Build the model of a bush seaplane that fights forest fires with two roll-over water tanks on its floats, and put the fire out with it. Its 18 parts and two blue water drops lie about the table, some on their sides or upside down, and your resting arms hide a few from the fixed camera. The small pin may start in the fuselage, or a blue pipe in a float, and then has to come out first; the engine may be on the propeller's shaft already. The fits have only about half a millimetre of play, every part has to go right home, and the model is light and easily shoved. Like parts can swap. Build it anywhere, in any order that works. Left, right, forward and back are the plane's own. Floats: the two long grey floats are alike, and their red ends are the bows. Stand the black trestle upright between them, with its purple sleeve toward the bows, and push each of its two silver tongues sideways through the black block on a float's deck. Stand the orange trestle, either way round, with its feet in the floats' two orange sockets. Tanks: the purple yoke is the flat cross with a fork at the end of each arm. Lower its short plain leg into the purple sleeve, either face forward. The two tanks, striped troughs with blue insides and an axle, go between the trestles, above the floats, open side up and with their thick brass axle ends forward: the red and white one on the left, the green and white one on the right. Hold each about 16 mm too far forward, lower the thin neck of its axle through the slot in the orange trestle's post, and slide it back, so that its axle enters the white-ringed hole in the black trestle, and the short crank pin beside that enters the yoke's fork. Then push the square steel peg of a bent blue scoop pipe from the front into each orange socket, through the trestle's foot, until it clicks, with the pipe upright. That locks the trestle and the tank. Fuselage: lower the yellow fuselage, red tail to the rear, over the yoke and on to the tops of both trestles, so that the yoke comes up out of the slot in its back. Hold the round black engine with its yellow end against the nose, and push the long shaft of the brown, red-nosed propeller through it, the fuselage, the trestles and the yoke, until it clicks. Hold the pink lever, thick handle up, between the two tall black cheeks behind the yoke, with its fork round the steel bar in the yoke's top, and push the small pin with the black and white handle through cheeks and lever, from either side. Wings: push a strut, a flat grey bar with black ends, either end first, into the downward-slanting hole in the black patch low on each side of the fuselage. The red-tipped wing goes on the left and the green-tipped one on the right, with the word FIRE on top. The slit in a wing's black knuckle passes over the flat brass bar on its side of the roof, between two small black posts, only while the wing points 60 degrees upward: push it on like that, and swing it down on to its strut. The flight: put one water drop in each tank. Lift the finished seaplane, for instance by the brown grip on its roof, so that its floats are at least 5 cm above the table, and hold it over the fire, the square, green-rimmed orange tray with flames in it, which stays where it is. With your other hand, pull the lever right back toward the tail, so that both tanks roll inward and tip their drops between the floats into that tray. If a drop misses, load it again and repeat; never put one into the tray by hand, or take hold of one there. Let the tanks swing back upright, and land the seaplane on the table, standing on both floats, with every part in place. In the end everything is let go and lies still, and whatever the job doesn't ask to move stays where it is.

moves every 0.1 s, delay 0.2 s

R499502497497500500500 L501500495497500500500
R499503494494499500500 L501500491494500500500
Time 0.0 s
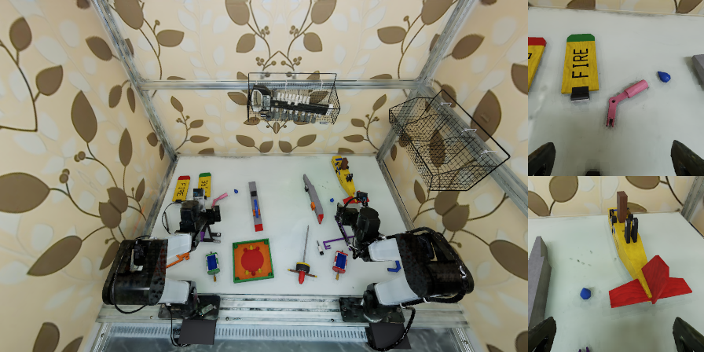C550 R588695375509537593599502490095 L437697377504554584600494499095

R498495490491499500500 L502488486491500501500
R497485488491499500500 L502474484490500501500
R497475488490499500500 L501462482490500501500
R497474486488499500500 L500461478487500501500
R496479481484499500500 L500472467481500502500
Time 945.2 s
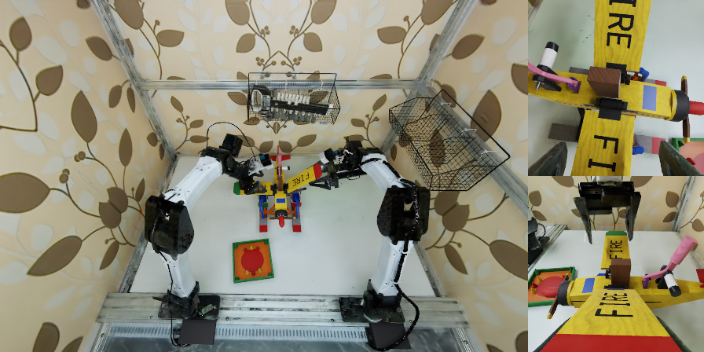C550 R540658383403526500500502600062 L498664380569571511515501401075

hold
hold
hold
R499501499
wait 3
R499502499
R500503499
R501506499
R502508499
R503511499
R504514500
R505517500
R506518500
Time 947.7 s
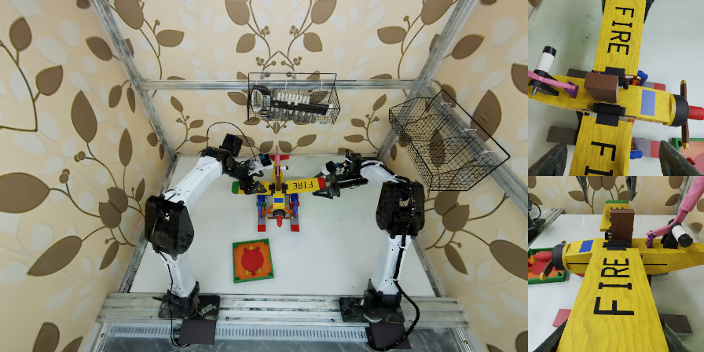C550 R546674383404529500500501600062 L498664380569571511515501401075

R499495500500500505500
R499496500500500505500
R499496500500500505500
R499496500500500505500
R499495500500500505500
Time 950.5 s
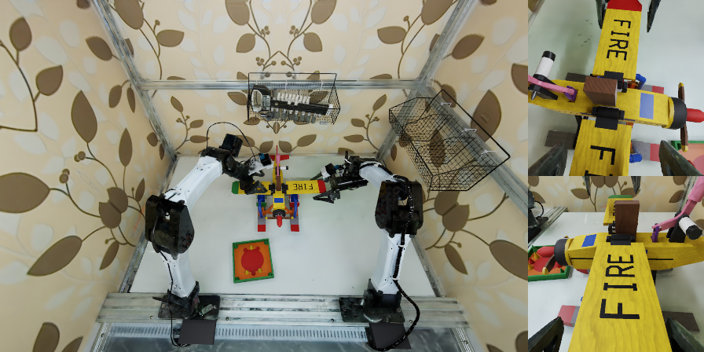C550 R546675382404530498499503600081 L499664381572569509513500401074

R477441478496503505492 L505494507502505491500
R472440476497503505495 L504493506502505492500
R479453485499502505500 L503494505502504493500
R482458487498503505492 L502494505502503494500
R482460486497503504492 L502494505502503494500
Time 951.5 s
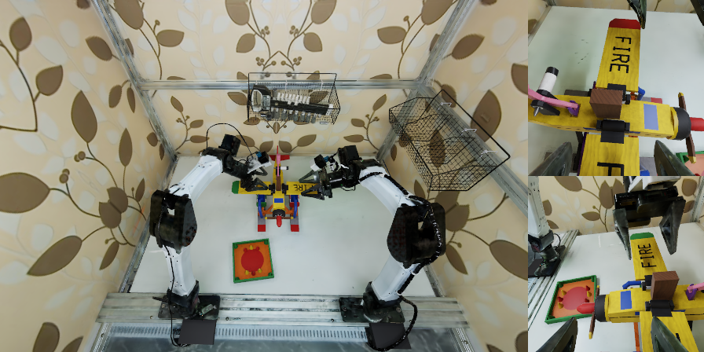C550 R530654368404529497502515599057 L501664383580559504506498400066

R482460481500502503500 L501495505502503494500
R483458482500502504492 L501496505502503494500
R482459481499503503492 L502496505501503494500
R477457476498502503495 L502497505501503494500
R482460480500502504500 L501498505501502495500
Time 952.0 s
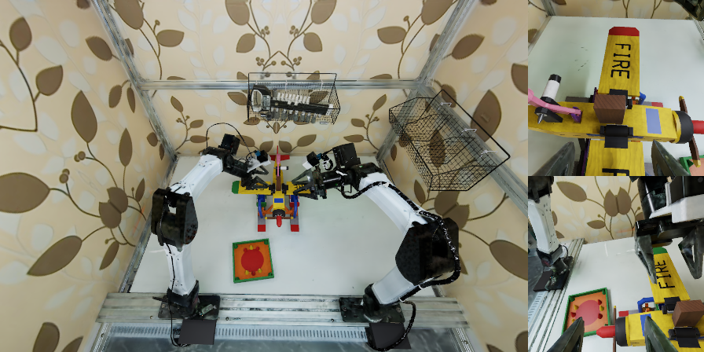C550 R522645361404529497503520598046 L502663384583555502503499400063

R484459481501502504500 L502498505501502495500
R485461482501502504500 L503497504501502496500
R484461480501501504500 L504499504501502496500
R486460481503501504500 L503499503501502497500
R490460485504501505500 L505499502501501497500
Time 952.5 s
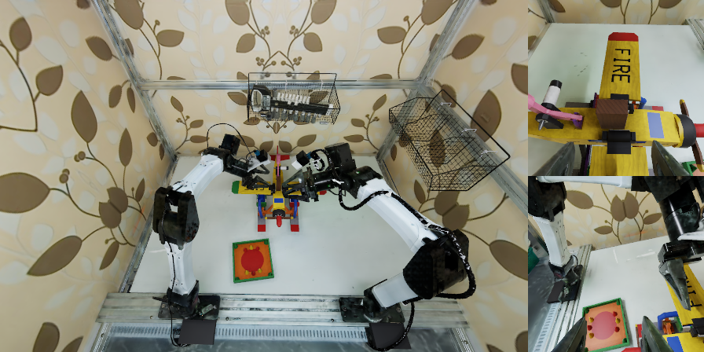C550 R513638353405530496504526596044 L503663385585552500501499400063

R493460488506501506500 L506499502
R495460490507500506500 L507500501
R496461491508500506500 L506502500
R499463492508499507500 L507504499
R501467493508499506500 L509506498
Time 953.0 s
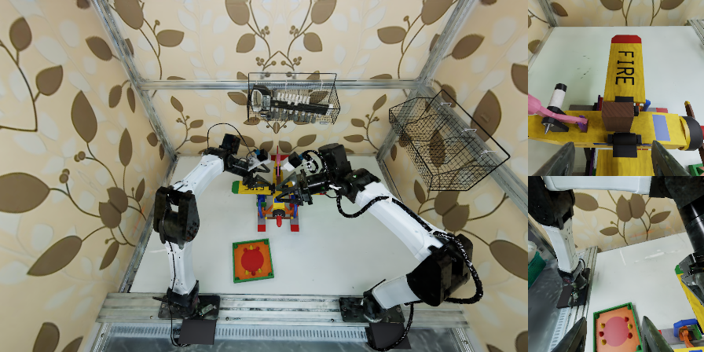C550 R508634348405531495504529596044 L504663387586551502501502400063

R503468494508499506500 L510508497497501499500
R503468494508499506500 L509510497497501499500
R503469494508499506500 L507511497497501500500
R503470494508499506500 L506511498497501500500
R503470494508499506500 L504509498497500500500
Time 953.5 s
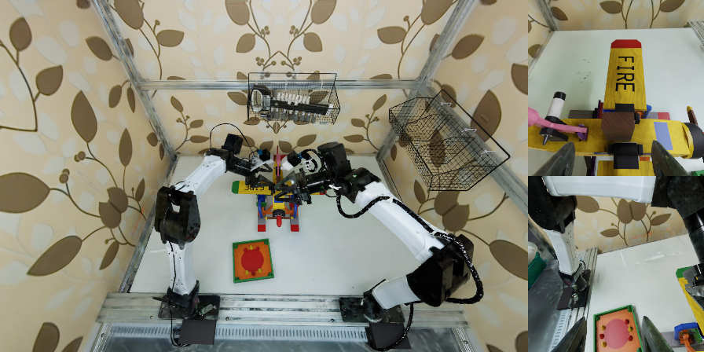C550 R507633348405531495504529596044 L506663386587550501500503400063

R503470494508499506500 L503508498497500500500
R503470494507499506500 L502507498497500500500
R503470494508499506500 L502507498
R502473495507499506500 L502507498
R502477496506499505500 L502507498
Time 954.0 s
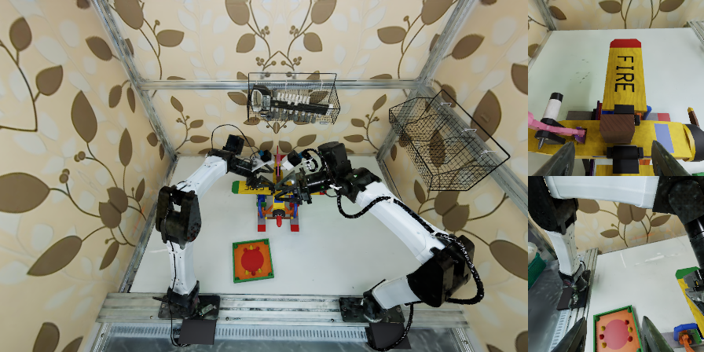C550 R507632348405530495504528596044 L507663386587550501500502400063

R501480497505499505500 L501507498
R501480496505499505500 L501507498
R501480496505499505500 L501506498
R502481496505499504500 L501506498
R502481496505499504500 L501506498
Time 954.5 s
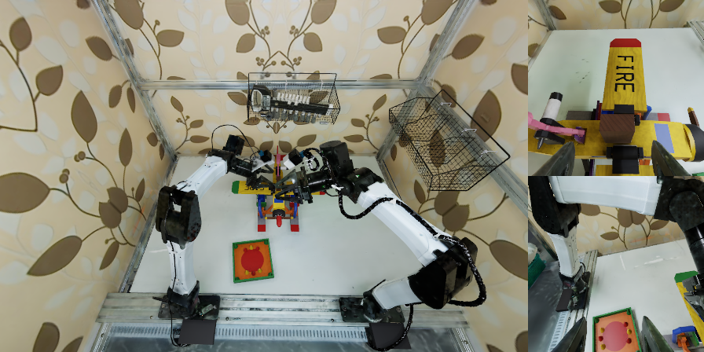C550 R507631348405529496504526596044 L507664386587550501500502400063

R502481496505499504500 L501505499
R502481496505499504500 L501503499
R502481496505499504500 L501503499
R502481496505499504500 L501502499
R502482496504499504500 L501502499
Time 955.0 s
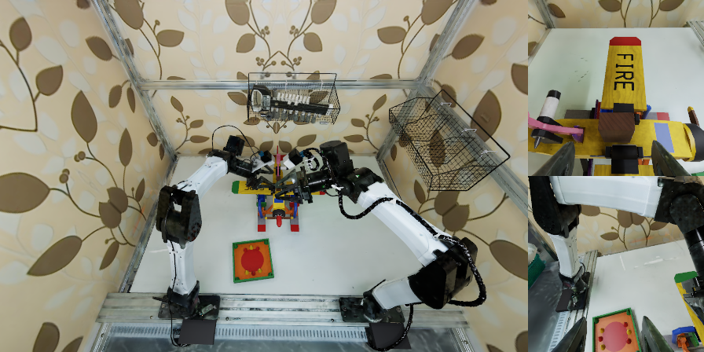C550 R507630348404529496504526596044 L507665386587550500500501400063

R501487497503499503500 L501502499
R500493498 L501502499
R499498499 L501502499
L501502499
L501501499
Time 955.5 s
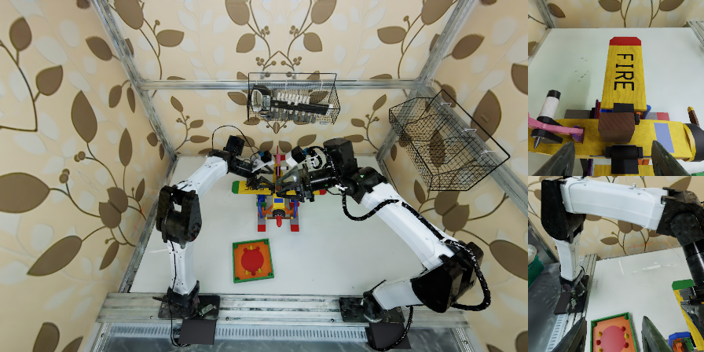C550 R508626347404527497503522597044 L507665386587550500500501400063

hold
hold
hold
hold
hold
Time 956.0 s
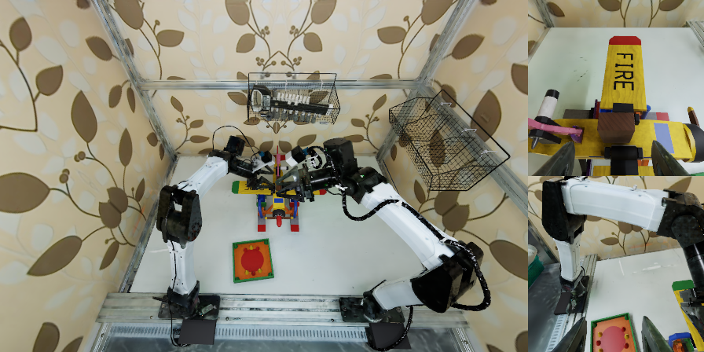C550 R508626347404527497503522597044 L507665386586550500500500400063

hold
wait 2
L502501500
L505502500
L509505500
L511507501500501500500
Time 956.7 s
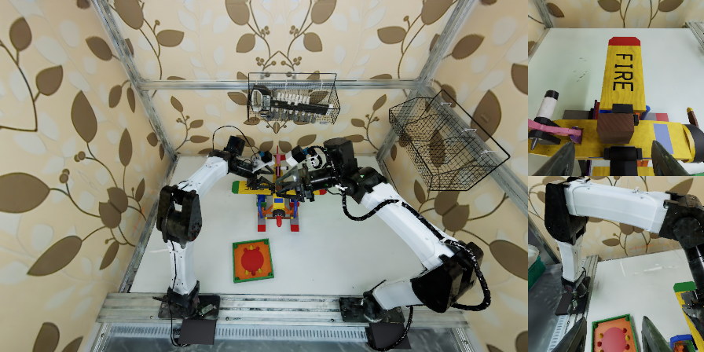C550 R508625346404526496502522597044 L508665386587550500500500400063

L508506502
L507505503
L506502503
L506501503
L506503502
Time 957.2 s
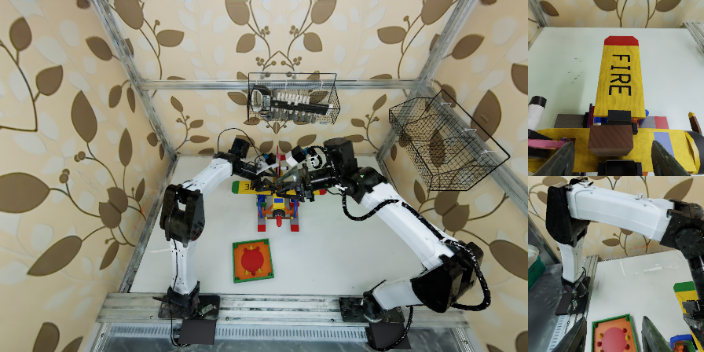C550 R508625346404526496502522597044 L511667385587549497498498400063

L506504503
L504504503
L503504503
L502504503
L501503504
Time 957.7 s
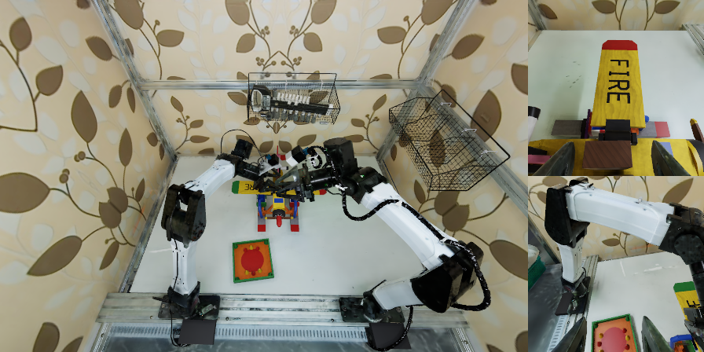C550 R508625346404526496502522597044 L514668384587549497497498400063

L500502504
L499502504
L499502504
L499502504
L499501504
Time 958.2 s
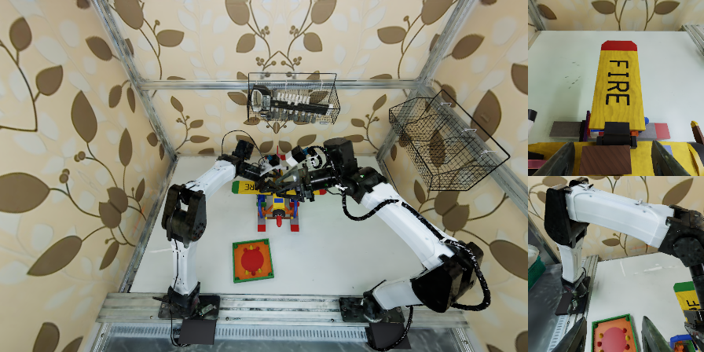C550 R508626346404526496502522597044 L515669384587548497497498400063

L499501504
L498502504
L498501504
L499502504
L499501504
L498501504
L498502504
L498502505
L497502506
L496503508
L495503509501498502500
L496502509502498502500
L497499508502499502500
L497496508503499501500
L497495507503499501500
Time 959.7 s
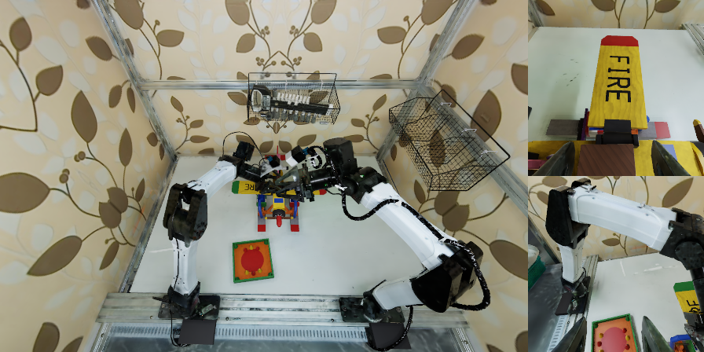C550 R508626347404526496502522597044 L515671384587549496497496400063

L497495506503499501500
L497495506503499501500
L497495506503499501500
L497495506504499501500
L497495506504499501500
L497495506503499501500
L497495506503498501500
L497495506503498501500
L496496506503498501500
L496496506503499501500
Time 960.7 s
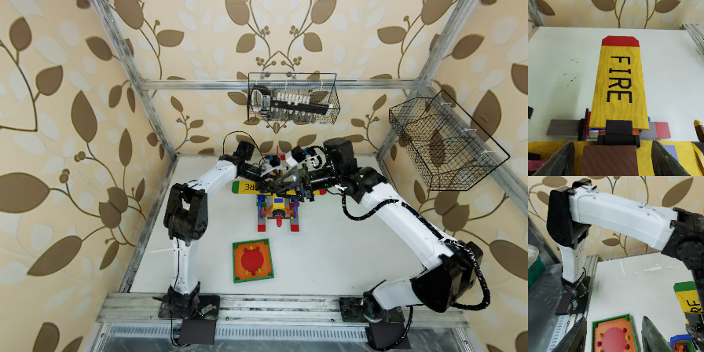C550 R508626347404526496502522597044 L515670385587549496497496400063

L497496506503499501500
L497496506503498501500
L497497506503498501500
L496497506503498501500
L497497506503499501500
L497497506503499501500
L496497506503498501500
L496497506503498501460
L497497506503498501460
L497497506503499501460
L497497505503499501468
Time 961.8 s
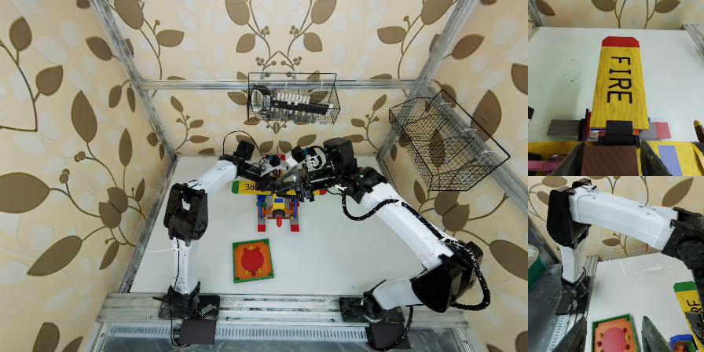C550 R508626347404526496502522597044 L515670385587549496497497400033

L497497505503499501468
L497497505502499501468
L497497505502498501490
L497497505502499501490
L497497505502499501490
L496497505502499501490
L497497505502499501490
L497497505502498501490
L496497505
L497497505
L497497505503499501490
L497497505502499501490
L496497505502499501490
L497497505
L496497505
L497497504
L496496504
L496495504
L496494504
L496493504
L496492504
L496490504
L496489504
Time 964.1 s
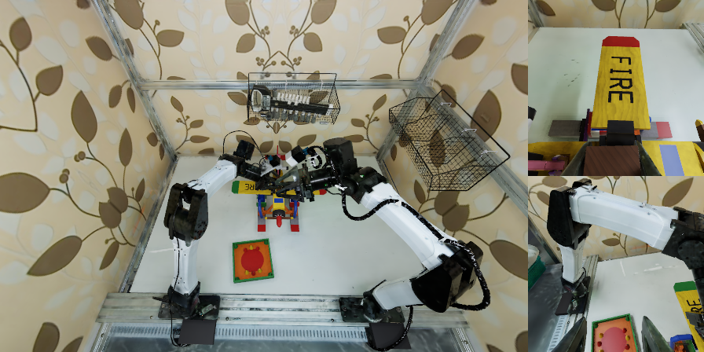C550 R508626347404526496502522597044 L515670385587549496497497400033

L496487504
L496486504
L497484504502498500490
L497483504502498500490
L497482504502498500490
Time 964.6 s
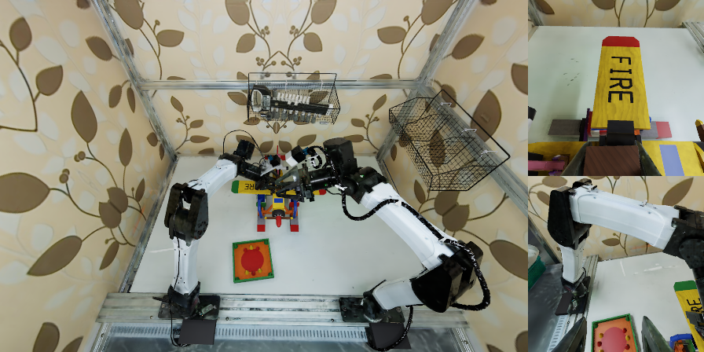C550 R508626347404526496502522597044 L515670385586550496497497400033

L497480504502498500490
L498479504503499499490
L498477504503499499490
L498474503503499498490
L498471503503499498490
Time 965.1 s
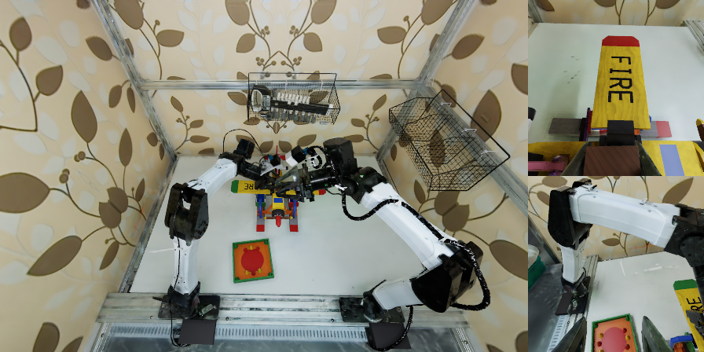C550 R508626347404526496502522597044 L514670385586552496497496400033

L498468503503499498490
L499465503503499497490
L499463503504499496490
L500460502505500495490
L501458503505500495490
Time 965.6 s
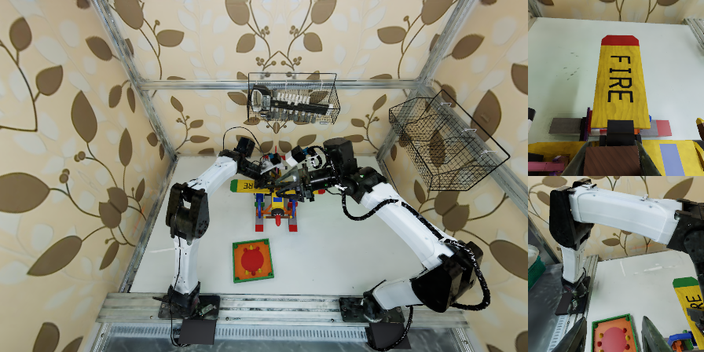C550 R508626347404526496502522597044 L514669385584554495498494400033

L501455503506500494490
L502453503507501493490
L503450503507501492490
L503448503508501491490
L504446503509501491490
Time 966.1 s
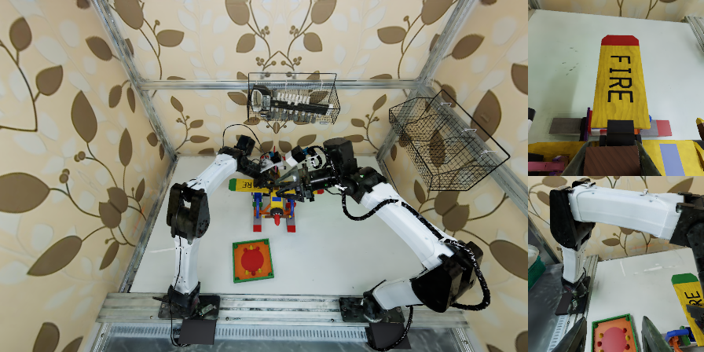C550 R508626347404526496502522597044 L513668385582557495500491400033

L504446503509502490490
L504445503510502490490
L505448503510502490490
L504451502510502490490
L504454502509502490490
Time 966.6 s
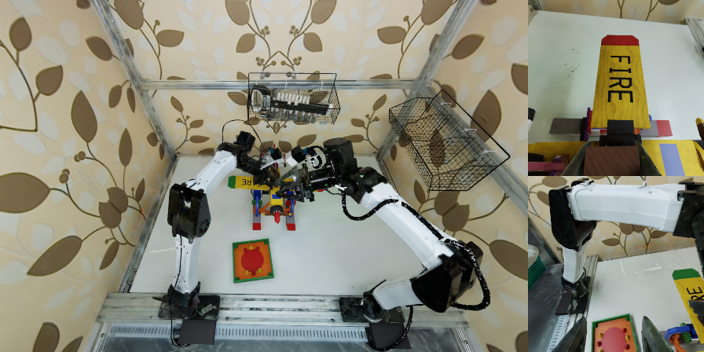C550 R508626347404526496502522597044 L513664386582558495501491400033

L504455502509502490490
L505455503510502490490
L505455503510502489490
L505455503510502489490
L505455503510502489490
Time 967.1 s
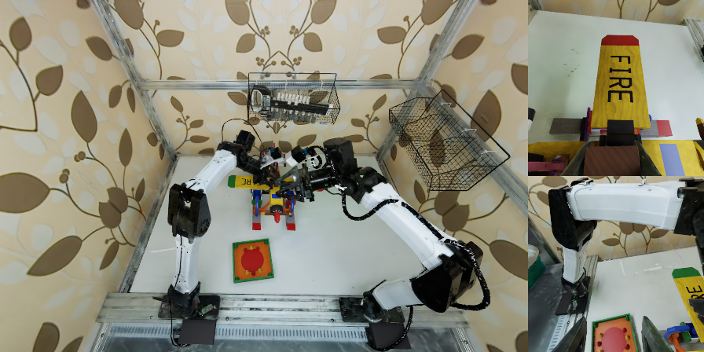C550 R508626347404526496502522597044 L513664386581558495501490400033

L505455503510502489490
L505455503510502489490
L505455503510502489490
L505456503510502490490
L504460501509502490490
L503468498507502492490
L502474494504503493490
L501475493503503494490
L501475493503503494490
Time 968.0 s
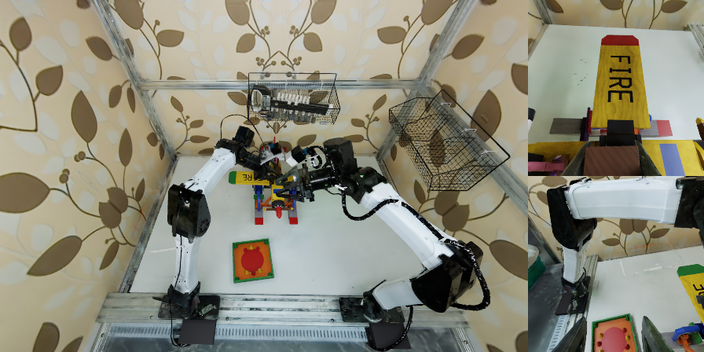C550 R508626347404526496502522597044 L514659388583555499501496400033

L501475493504503494490
L501476493503503494490
L501477493503503494490
L501477493503503494490
L501477493503503494490
L501477493503503494490
L501478493503503494490
L501479493503502495490
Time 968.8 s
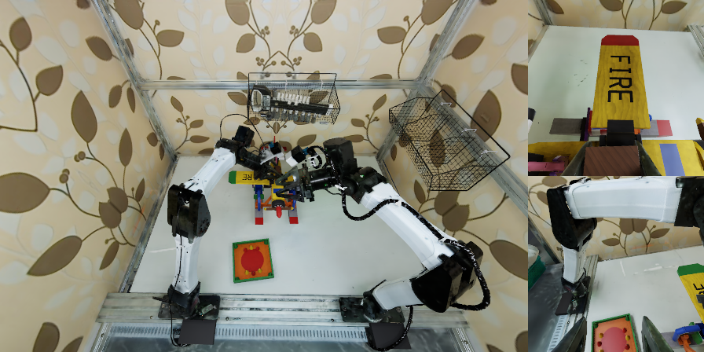C550 R508626347404526496502522597044 L514658388584555498501496400033

L501480494504502496490
L501482495504502497490
L501485495503501497490
L501486496503501497490
L501487496503501497490
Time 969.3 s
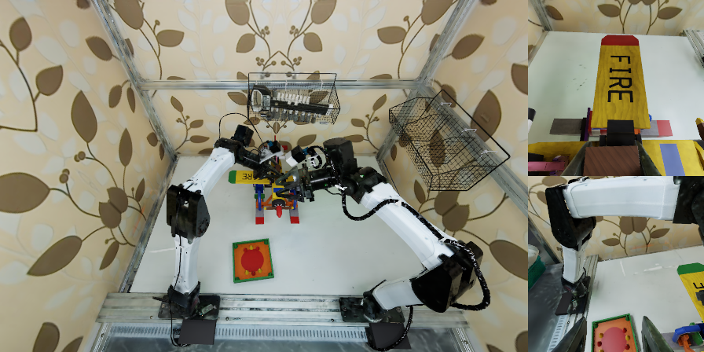C550 R508626347404526496502522597044 L514656388585552498500496400033

L501487496503501497490
L501488496503501498490
L501488496503501498490
L501488496503501498490
L501488496503501498490
L501488496503501498490
L501489496503501498490
L501492497
L502497498
L502503500
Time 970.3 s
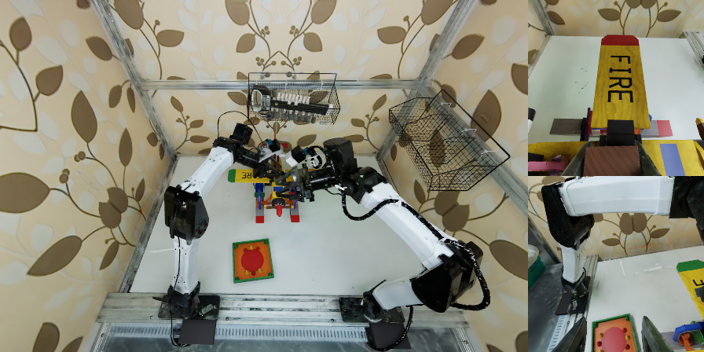C550 R508626347404526496502522597044 L514652387586551499499499400033

L502505501
L502505501
L502505501
L502505501
L502505501
L502505501
L502505501
L501505501
L500506500
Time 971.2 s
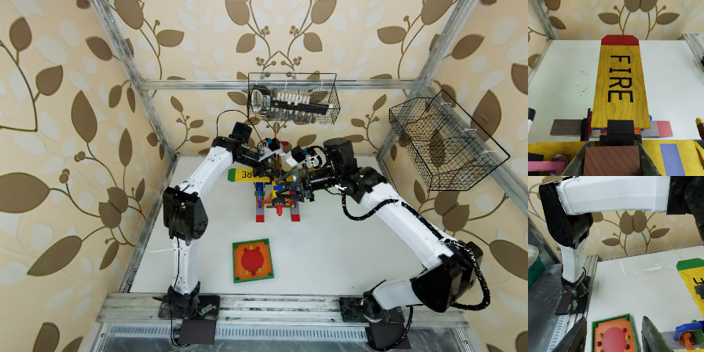C550 R508626347404526496502522597044 L514651387586550499499500400033

L500506500
L501506500
L501506500
L501506500
L500506500
L499506498
L498505496
L496505491
L494502486
L491498480
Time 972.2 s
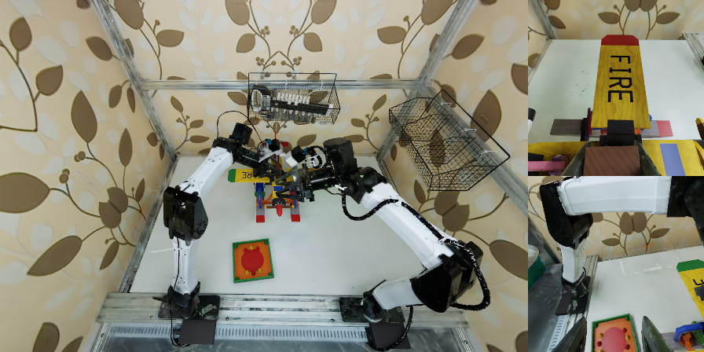C550 R508626347404526496502522597044 L514653386586551498499498400033

L489495477
L488495476
L488497477
L487500478
L487503479
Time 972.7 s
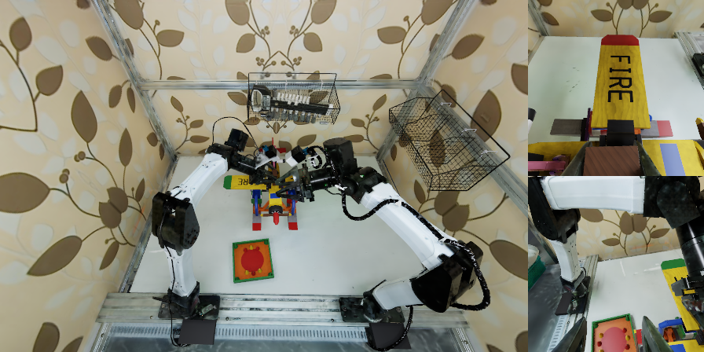C550 R508626347404526496502522597044 L510652376586551498499498400033

L486504480500501500490
L486504480
L486503480
L486504478
L487504477
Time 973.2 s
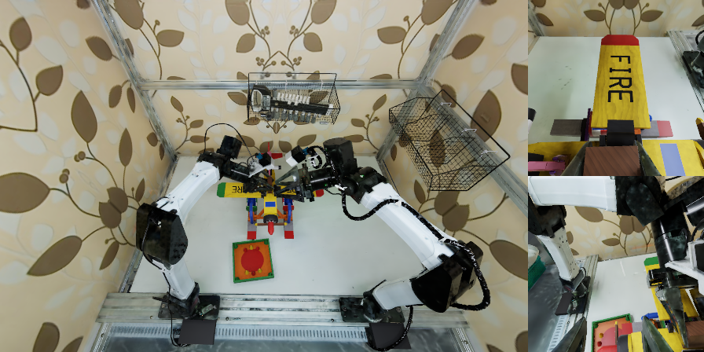C550 R508626347404526496502522597044 L506652368586550498499499400033

L487505477498501501490
L487506477
L487508477497500501490
L487510475496500501490
L488510474495500502490
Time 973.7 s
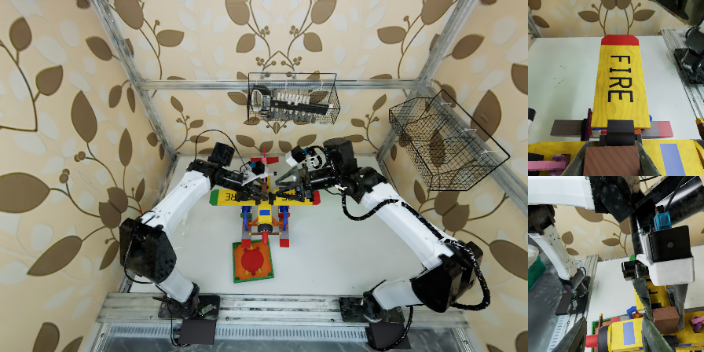C550 R508626347404526496502522597044 L500650358587550499498501400033

L490510475496501502490
L491510474495501502490
L492512473495501502490
L492513473494501502490
L492513473494501502490
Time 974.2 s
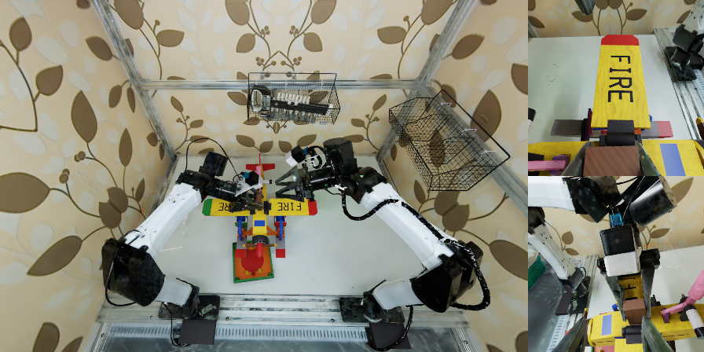C550 R508626347404526496502522597044 L497650349587550499498502400033

L492513473494501502490
L492513473494501502490
L492513473493501503490
L492513474493501503490
L493514475493501503490
